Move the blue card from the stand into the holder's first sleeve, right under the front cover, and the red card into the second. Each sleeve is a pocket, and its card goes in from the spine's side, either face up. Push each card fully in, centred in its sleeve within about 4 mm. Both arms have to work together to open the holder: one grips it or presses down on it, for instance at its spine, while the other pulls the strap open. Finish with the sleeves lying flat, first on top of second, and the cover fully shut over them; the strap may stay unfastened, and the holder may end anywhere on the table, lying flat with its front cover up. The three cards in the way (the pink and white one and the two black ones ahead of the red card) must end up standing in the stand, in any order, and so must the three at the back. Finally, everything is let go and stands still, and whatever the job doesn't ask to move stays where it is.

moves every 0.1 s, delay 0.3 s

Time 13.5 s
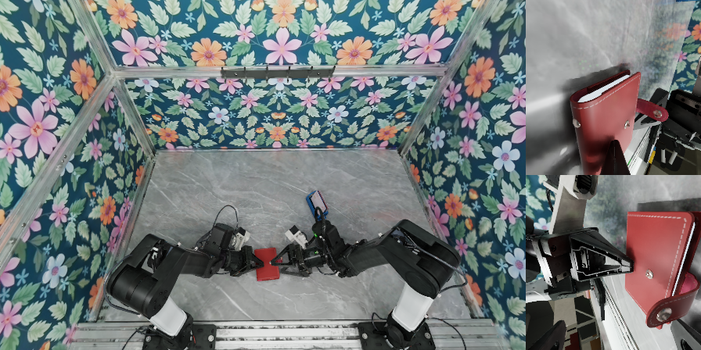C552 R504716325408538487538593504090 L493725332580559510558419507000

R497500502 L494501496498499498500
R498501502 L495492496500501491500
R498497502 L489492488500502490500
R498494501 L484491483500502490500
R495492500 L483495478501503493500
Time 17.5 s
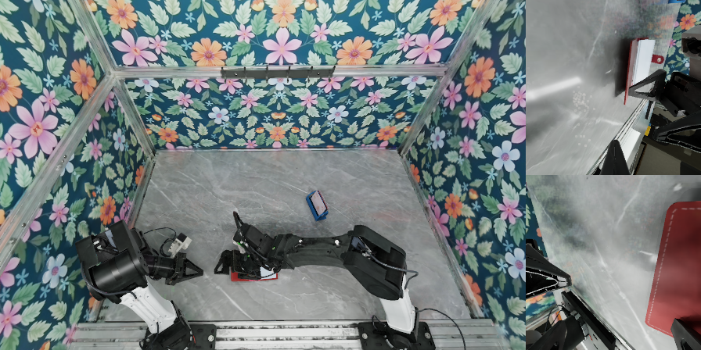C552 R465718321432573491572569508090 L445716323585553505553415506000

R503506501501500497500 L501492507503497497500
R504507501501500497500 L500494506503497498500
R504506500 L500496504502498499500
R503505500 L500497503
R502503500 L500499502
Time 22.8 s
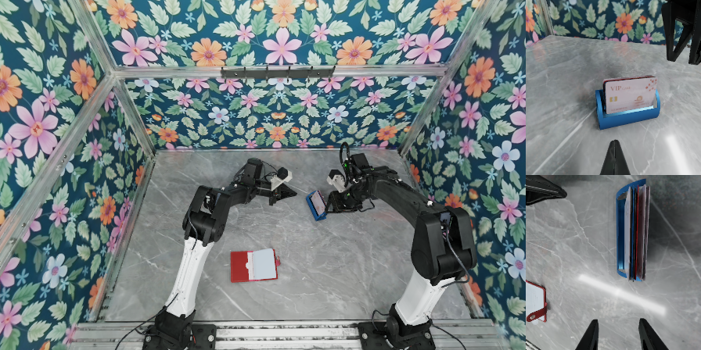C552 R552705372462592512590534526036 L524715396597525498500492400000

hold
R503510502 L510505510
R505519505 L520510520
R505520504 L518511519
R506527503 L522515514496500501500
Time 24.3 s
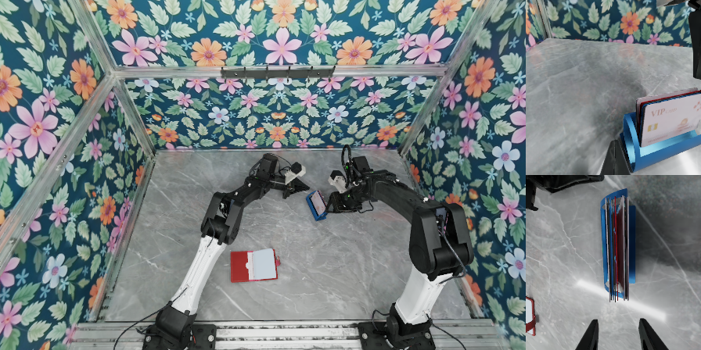C552 R554711375462591516591534525036 L539720406597524495496493400000

R500515499498498499500 L509504499499497502500
R500515499497498499500 L506504497499497501500
R500515499497498499500 L504504497
R500513498497499499500 L502503499
R500507499 L503497501
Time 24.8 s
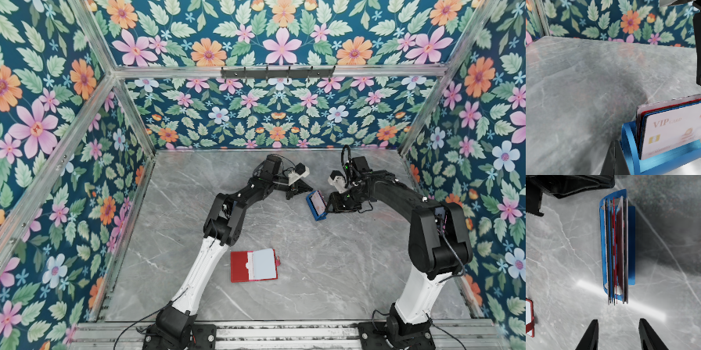C552 R554712376462591515591534525036 L542720405597525495497492400000

R500502499 L503494502
L503495502
L503495502
R500501498 L503494501
R501501498 L502493501
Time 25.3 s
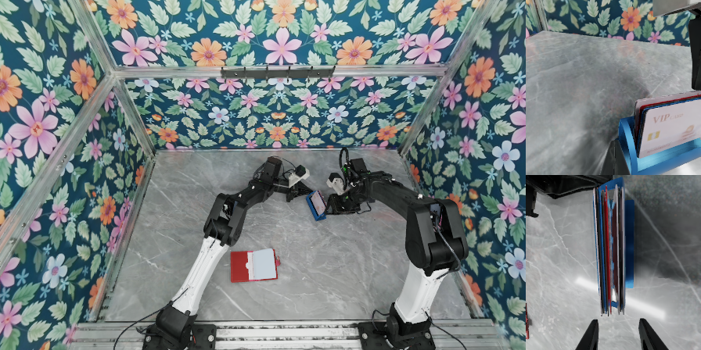C552 R554715376462592513591534525036 L542723404597525495498490401000

R500501498 L501492501
L501490502
L500489502
L500490502
L500493501
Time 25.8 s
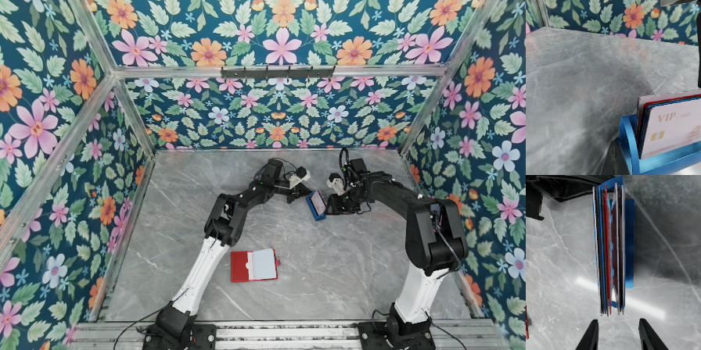C552 R554715375462592513591534525036 L542724404596526497500489401000

hold
hold
L499502500
L499502500
L500502500
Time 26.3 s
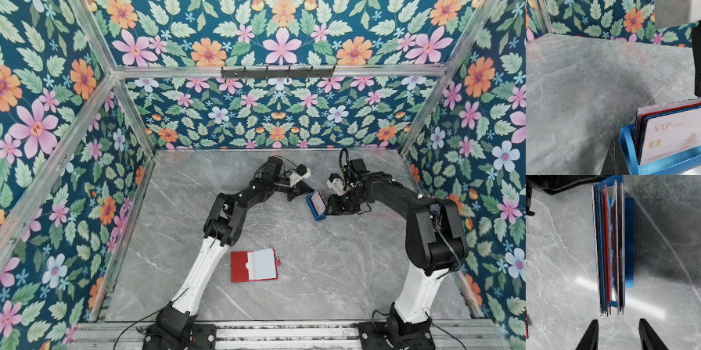C552 R554715375462592513591534525036 L542721405597525497500491400000

L500502500
L499502500
L499502500
L500502500
hold
L500502500
hold
R498499506 L499502498
R495498511 L499502496
R494498514 L499502495500499501500
R494498515 L499502493
R497499510 L500497495
R499500506 L502491499
R502501504 L503488501503499499500
R505503505 L502490500503499499500
R507503505 L502492500
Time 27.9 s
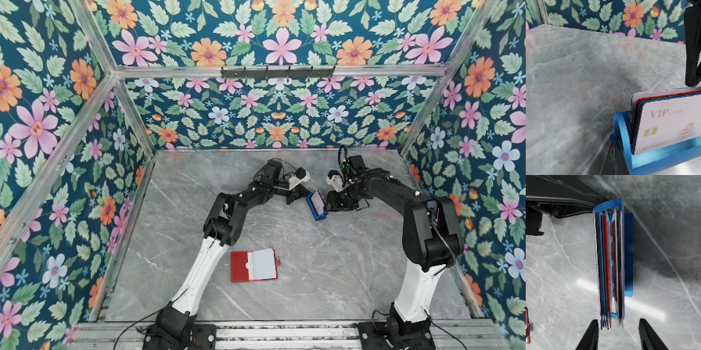C552 R553715379462592513591534525036 L541724403596527497500488401000

R508504506 L502492500
R507503505 L502493500
R504502505 L502495500
R498500501
R495499498 L500502499
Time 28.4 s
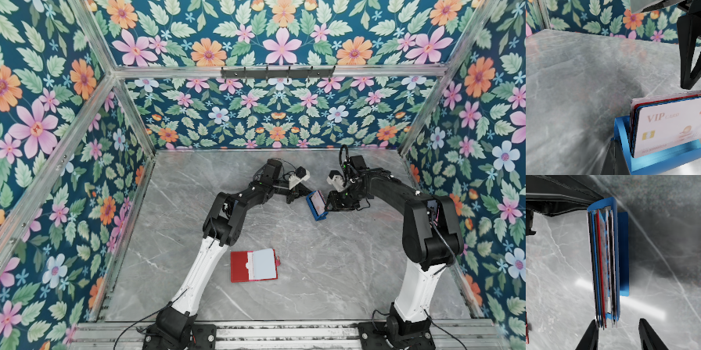C552 R555716379462592513591534524036 L542722403597526498500491400000

R495499498 L499503499
R496499496 L500503499
R496500494500499502500
R497499493499499504500
R497497494500499506500
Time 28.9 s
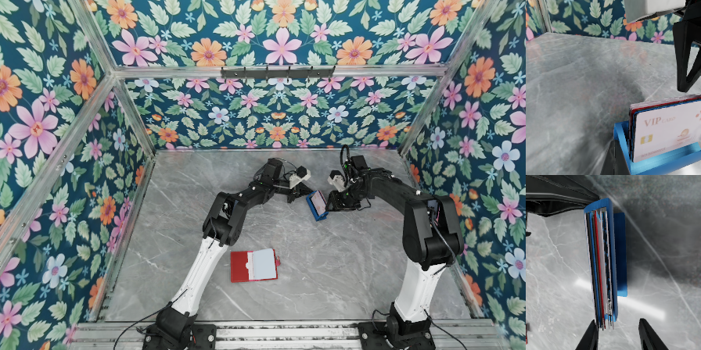C552 R555716379463592513591534524036 L542721403597526499501492400000

R496493496501499507500
R497492495501499507500
R498490498503499506500
R498489501504499505500
R497489503504499504500
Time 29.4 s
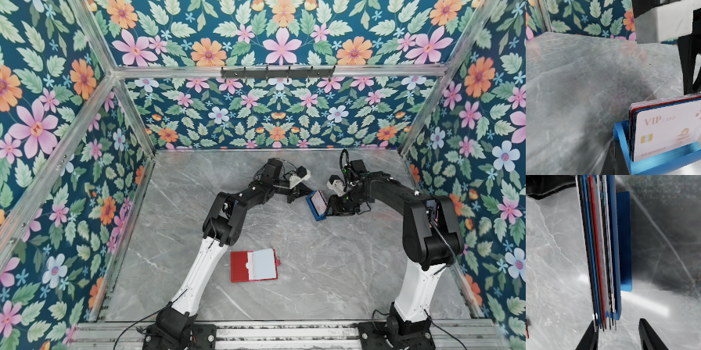C552 R554719375460591508590538522036 L542721403597526499501491400000

R497489504504499503500
R498490504503499503500
R498490503503499502500
R498491503503499502500
R499493503503499501500
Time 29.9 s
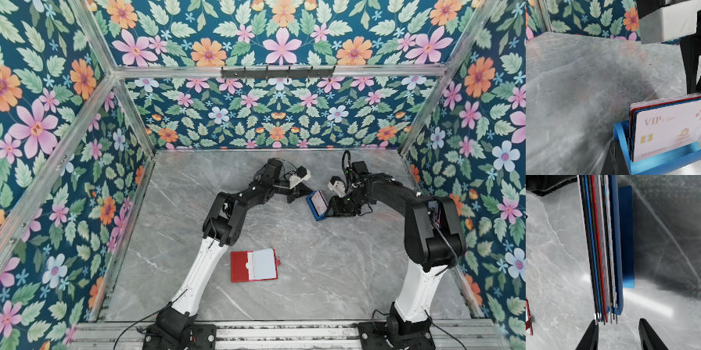C552 R554718374458590509589540522036 L542721403597526499501491400000

R499496502
hold
hold
hold
L500500500500500500514
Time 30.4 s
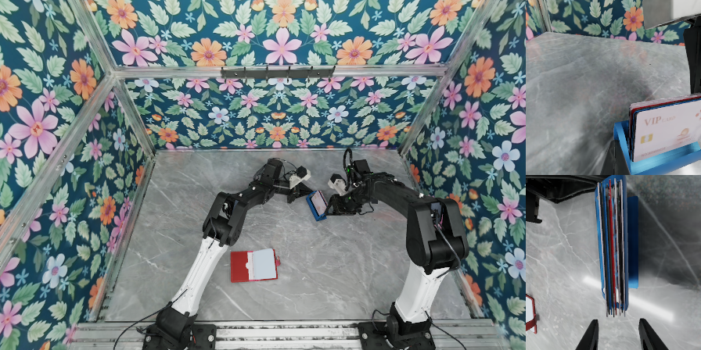C552 R554716375456589511588541524036 L542721403597526499501491400000

L500500500500500500507
L500500500500500500505
hold
hold
hold
hold
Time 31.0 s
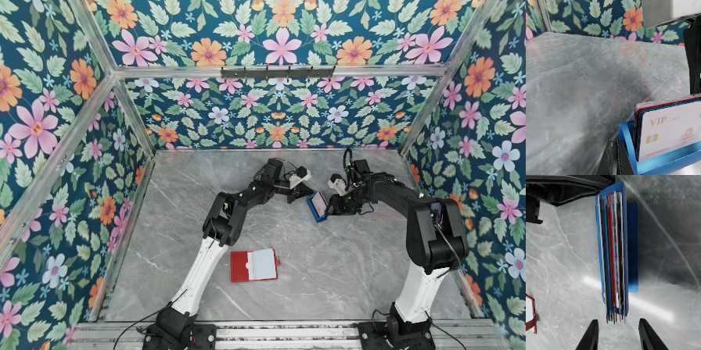C552 R554716375456589511588541524036 L542721403597526498501491400005

hold
R502501501500499500500
R504501501500497500500
R503501501
R502501501
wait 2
R499502500
R499502499
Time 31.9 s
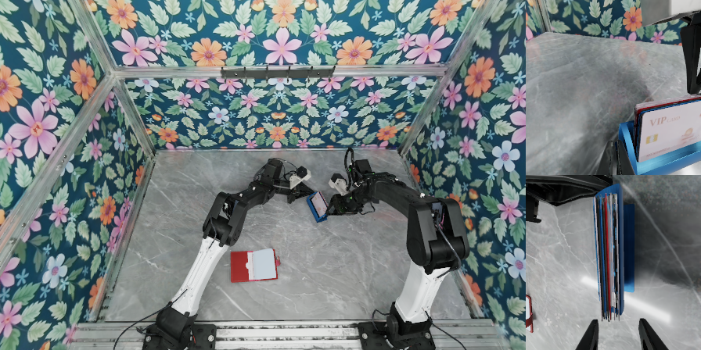C552 R555716376456589512588540527036 L542721403597526498501491400005

R499502499
R500504499
R500504499
R500504499
R500503499
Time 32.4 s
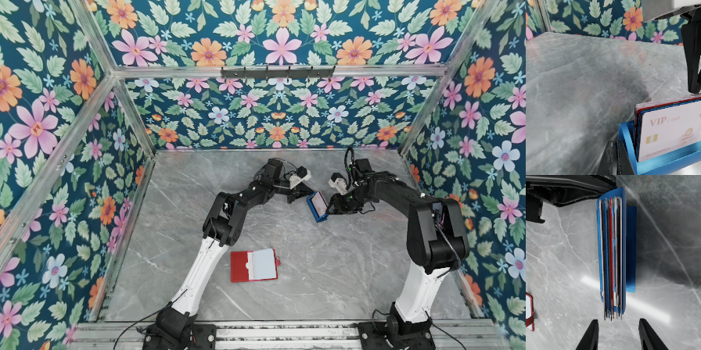C552 R555715376455589511587540527036 L542721403597526498501491400005

hold
hold
hold
R500500500499500500482
R500500500499500500482
R500500500500500500490
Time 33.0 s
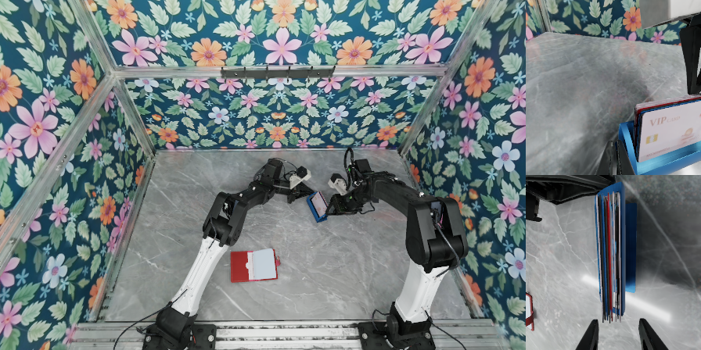C552 R554716375455589510587541527036 L542721403597526498501491400005

hold
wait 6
R500499500500500500508
R500500500500500500508
R500499500500500500506
hold
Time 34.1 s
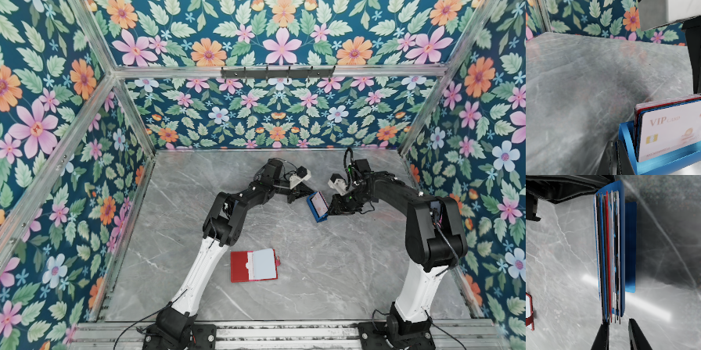C552 R554716375455589510587541527021 L542721403597526498501491400005

hold
hold
R500500500500500500492
R500500500500500500492
R500500500500500500495
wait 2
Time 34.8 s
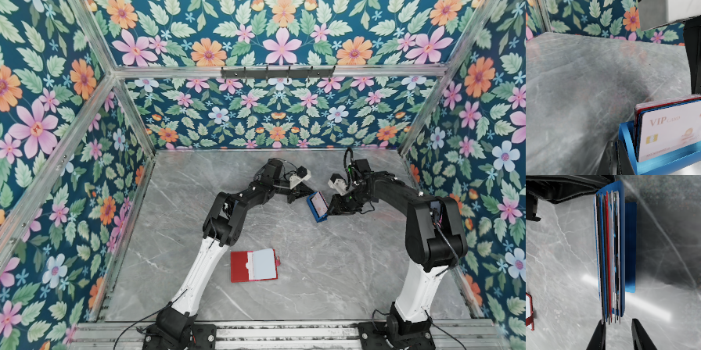C552 R554716375455589510587541527019 L542721403597526498501491400005

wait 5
L500500500500500500506
L500500500500500500506
L500500500500500500509
L500500500500500500506
L500500500500500500508
L500500500500500500505
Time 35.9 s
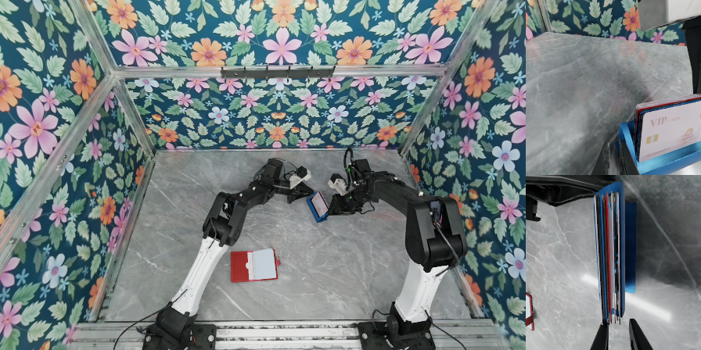C552 R554716375455589510587541527019 L542721403597526498501491400013

L500500500500500500508
L500500500500500500506
L500500500500500500509
L500500500500500500506
hold
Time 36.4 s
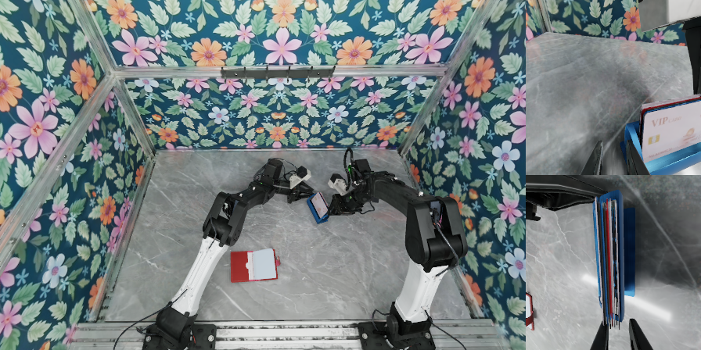C552 R554716375455589509587541527019 L542721403597526499501492400026

hold
hold
hold
R502499495 L498500504500500500475
R504499489500499500500 L497500509500500500475
R505499486500498500500 L497501509499500500488
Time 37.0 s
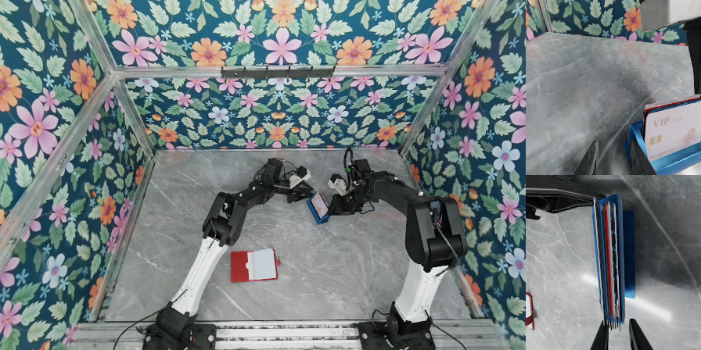C552 R554716375455589509587541527019 L542721403597526499501492400031

R505497486 L497509505
R501496490 L494522500495501502500
R498497492 L494528498494500503500
R491501492 L494528498494500503500
R486503491 L495524498495500502500
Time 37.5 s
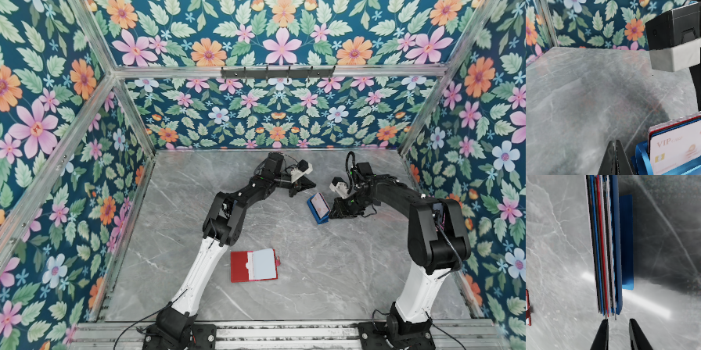C552 R556717372456589508587541527019 L543714406597524500501496400003

R485503491 L495523498496500502500
R485502493 L496521498496500502500
R487501496 L497514498497500501500
R489501497 L498507498
R490501496 L500501499
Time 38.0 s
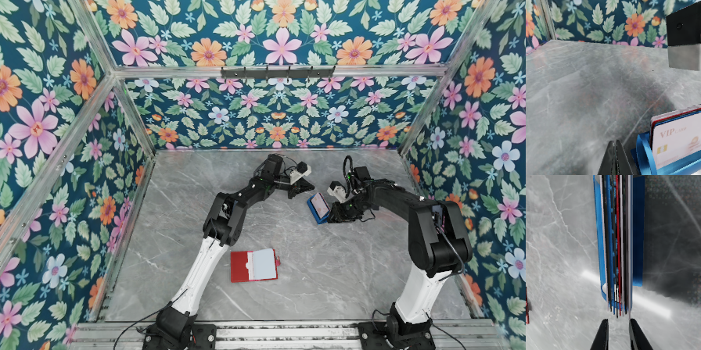C552 R553719369455589507587541529019 L542720406597525499501492400003

R491501499 L500501499
R493502501
R493502503
R495502502
R496503501
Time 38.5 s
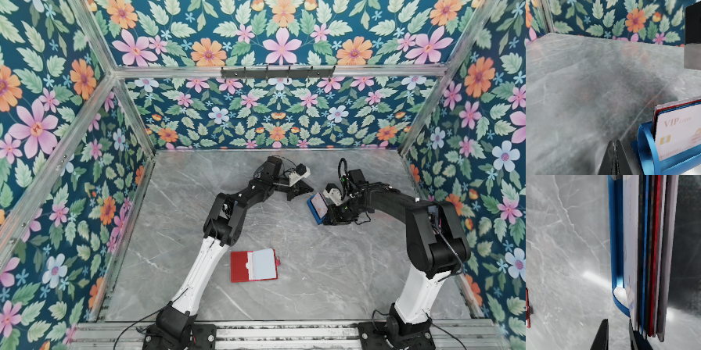C552 R550720368454589508586542529019 L542721405597526498501491400003

R498503500
R498503500
R498503499
R498503499
R499503500
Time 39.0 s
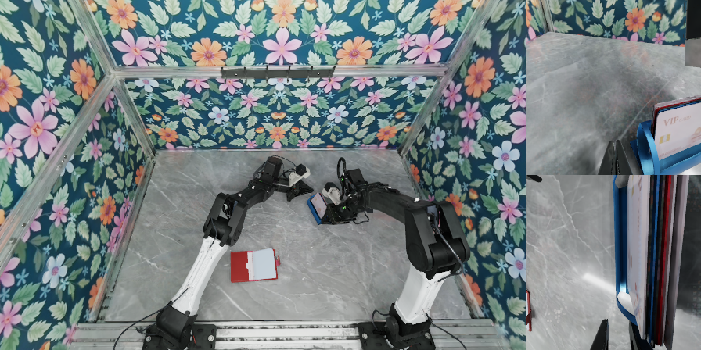C552 R549720369454588509586542529019 L542721405597526498501491400003

R500503500
R501503500
R500502500
hold
hold
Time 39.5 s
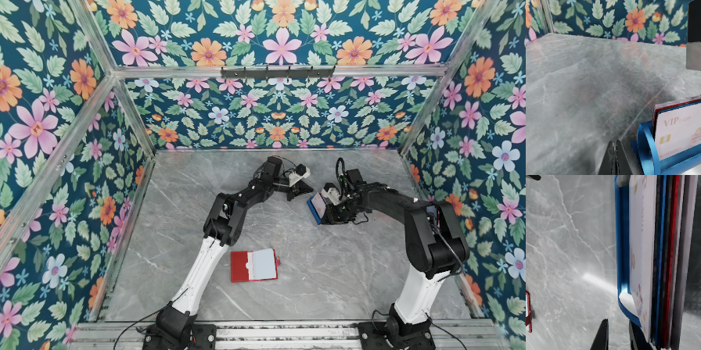C552 R549721369455589509587541528019 L542721405597525498501491400003

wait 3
R499500504
R498500508
R496499511
R496498512
R496498510
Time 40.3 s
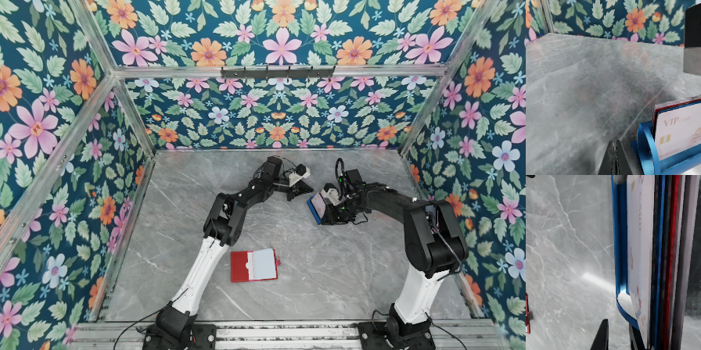C552 R548721369456589509587541528019 L542721405597525498501491400003

R497498509
R498499506
R498499504
hold
hold
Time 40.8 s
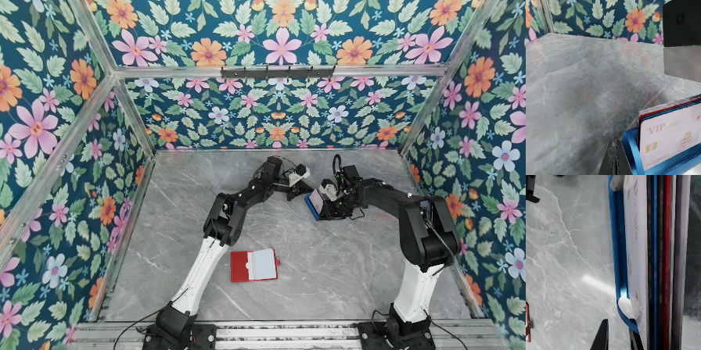C552 R547721374455589510587541528019 L542721405597525498501491400003

R502498496
R503497493
R504497490
R505496488
R508494491
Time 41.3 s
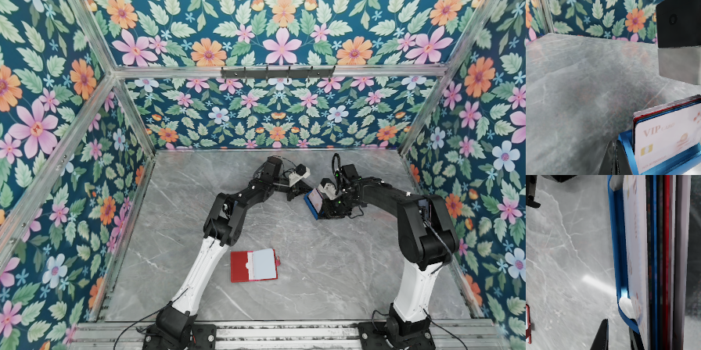C552 R547721374455589509587541528019 L542721405597525498501491400003

R510488497
R515483504 L500499499
R518480507 L499499499500498500500
R517478510504499501500
R514480508503498501508 L500494500501497500500
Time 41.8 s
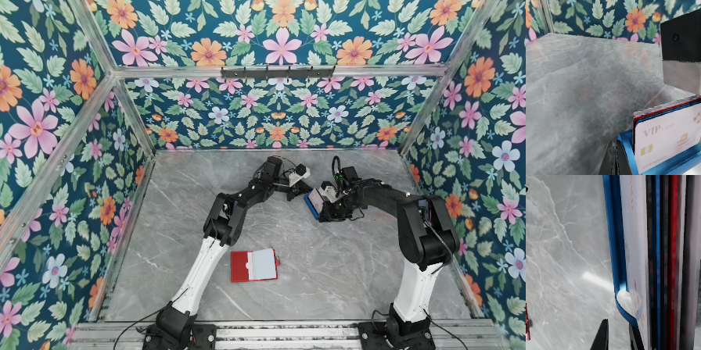C552 R548723372456590506587541526019 L542721405597525498501491400003

R510483505502497501508 L502485503504497499500
R509485504501497502505 L501484503503496500500
R507489502 L501484503502496500500
R504492502 L502484502501496500500
R501495502 L503484501501497500500
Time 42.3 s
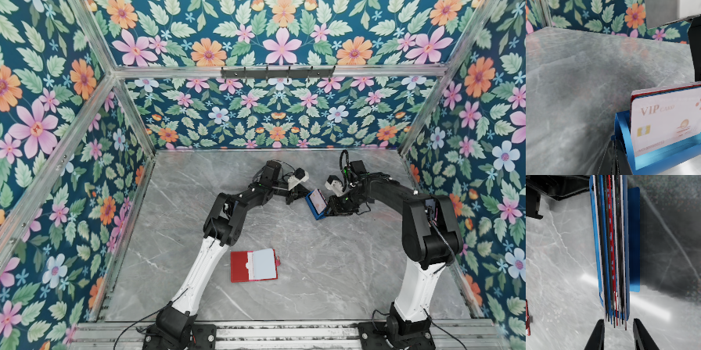C552 R553718376457590509588540527026 L541725403597525499501491400003

R499497504 L503484501
R498498504 L503484501
R499499502 L503484501
R499498500 L503484501
R499498499 L503484501
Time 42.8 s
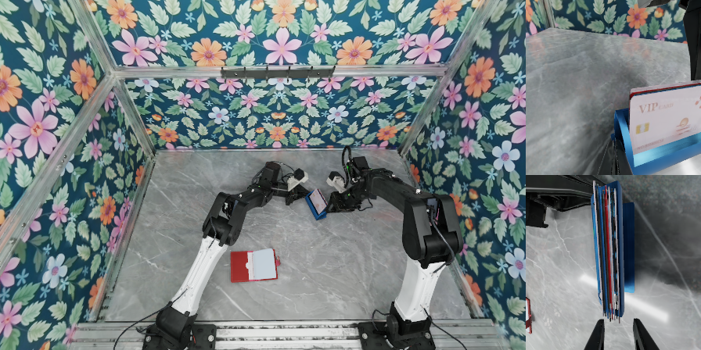C552 R554716379456590509587540528026 L540725403597525501503491400003

R499498499 L503484502
R499498499 L503484501
R499498499 L503483502
R500498499 L504484501
L504485501
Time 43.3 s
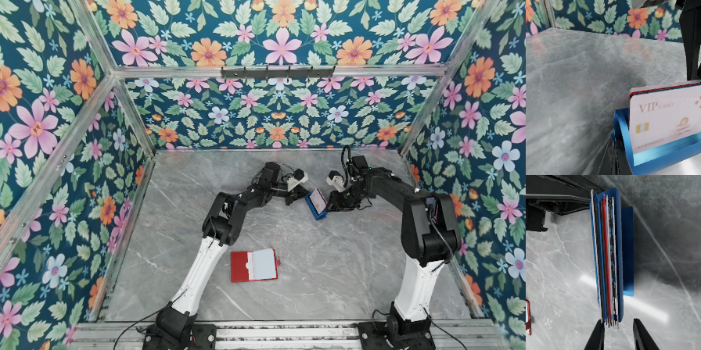C552 R554716379456589509587540528026 L540725403597526501504491400003

L504488501
L502493500
hold
hold
hold
